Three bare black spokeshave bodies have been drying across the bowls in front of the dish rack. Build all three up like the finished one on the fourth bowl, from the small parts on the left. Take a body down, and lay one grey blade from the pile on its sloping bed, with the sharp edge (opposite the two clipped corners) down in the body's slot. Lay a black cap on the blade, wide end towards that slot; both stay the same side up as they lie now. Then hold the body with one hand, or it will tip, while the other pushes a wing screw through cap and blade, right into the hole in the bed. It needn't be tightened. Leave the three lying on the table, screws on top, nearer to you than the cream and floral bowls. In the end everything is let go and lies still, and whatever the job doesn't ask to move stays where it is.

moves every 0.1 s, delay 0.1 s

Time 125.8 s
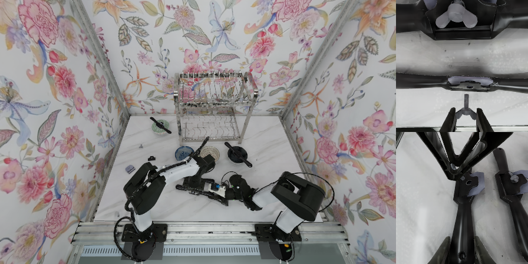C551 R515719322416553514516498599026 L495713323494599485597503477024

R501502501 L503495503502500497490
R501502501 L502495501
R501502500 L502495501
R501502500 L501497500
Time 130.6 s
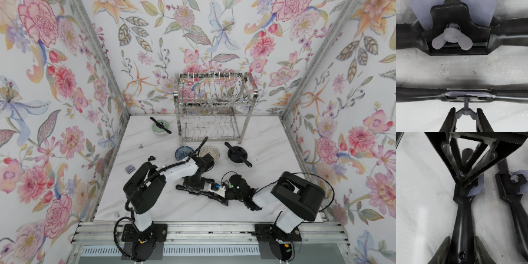C551 R515719322416553514516498599026 L496715325498599486597499477024

R501502501 L500497505
R501502500 L500496505
R501502500 L501496505
R501502501 L501496505
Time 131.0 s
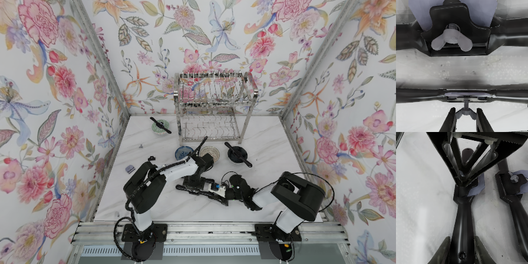C551 R515719322416553514516498599026 L496715325498599486597499477024

R501502501 L501496505
R501502501 L501496505
R501502501 L501496505
R501502501 L501496504
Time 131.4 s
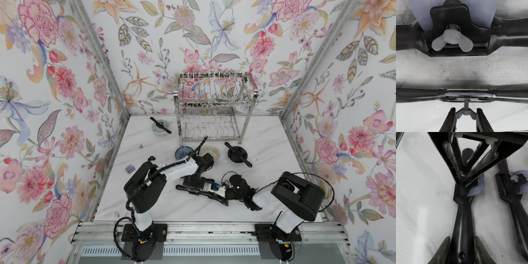C551 R515719322416553514516498599026 L496715325497599485597499477024

R501502501 L501497503
R501502500 L501498502
R501502500 L501498501
R501502501 L501498501
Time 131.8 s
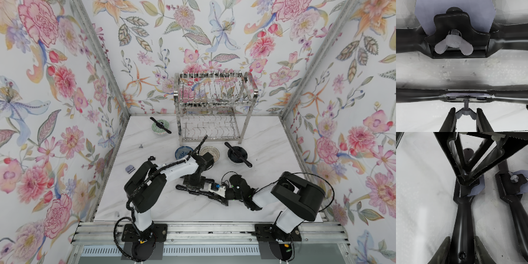C551 R515719322416553514516498599026 L496715326497599486597499477024

R501502501
R501502501
R501502501 L500500499
R501502501 L499501499
R501502501
R501502501 L499502499
R501502500 L499503499
R501502500 L499504498
R501502501 L499505497
R501502501 L499505497
R501502501 L498506496
R501502501 L498507495
R501502501 L498507495
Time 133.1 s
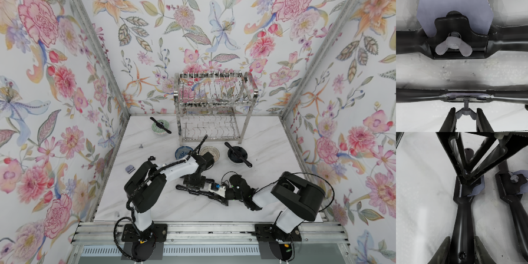C551 R515719322416553514516498599026 L496714326497599486597499477024

R501502501 L498507496
R501502501 L498506497
R501502500 L498505498
R501502500 L499505499
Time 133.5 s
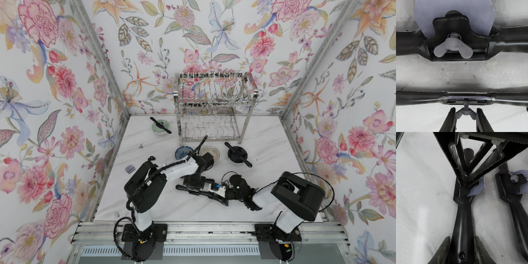C551 R515719322416553514516498599026 L496715326498599487597499477024

R501502501 L499505500
R501502501 L499504499
R501502501 L499504499
R501502501 L499504499
R501502501 L499505499
R501502500 L499504499
R501502500 L499504499
R501502501 L499504499
R501502501 L499504499
R501502501 L499503498
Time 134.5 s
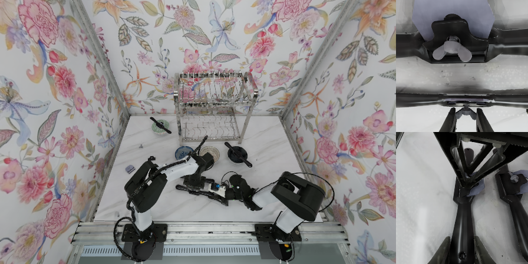C551 R515719322416553514516498599026 L496716326498599487597499477024

R501502501 L498502498
R501502500 L498502498
R501502500 L498502498
R501502501 L498502498
R501502501 L498502498
R501502501 L499502499496500502490
R501502501 L500503500494500503490
R501502501 L500503501491500504490
R501502501 L500503502489499504490
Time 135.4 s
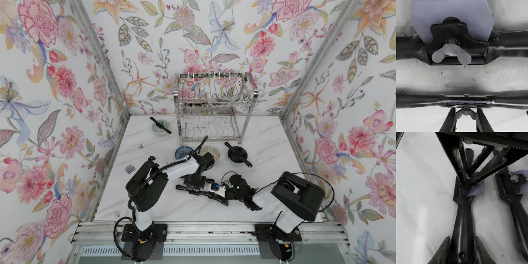C551 R515719322416553514516498599026 L497716327496599484597500477024

R501502501 L500503502488499504490
R501502500 L500503502488500503490
R501502500 L500503502491500502490
R501502501 L501503502495500501490
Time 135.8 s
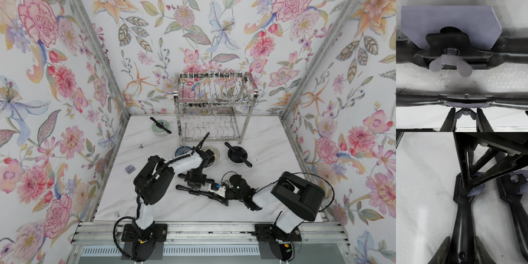C551 R515719322416553514516498599026 L497716327494596473597500478024

R501502501 L501504502
R501502501 L501504502
R501502501 L500504502
R501502501 L500504502
R501502500 L500504502
R501502500 L500504502
R501502501 L500504502
R501502501 L500504502
R500501500 L500502501500500501514
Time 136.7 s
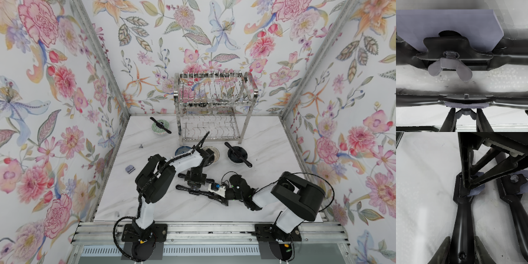C551 R515719322416553514516498599026 L497716327493596471597500477024

R500500500 L500500499500500500512
R500500500500500500527 L500500500500500500508
R500500501500500500527 L501498500
R500500500499500500523 L501498500
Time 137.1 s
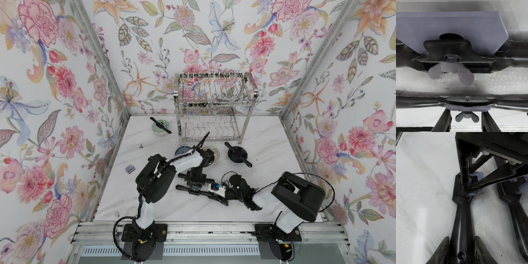C551 R515719323417553516517497598039 L496716327493596471597500477035

R499501496 L501498500
R499501495 L501498500
R499501495 L501498500
R499501495 L501495500
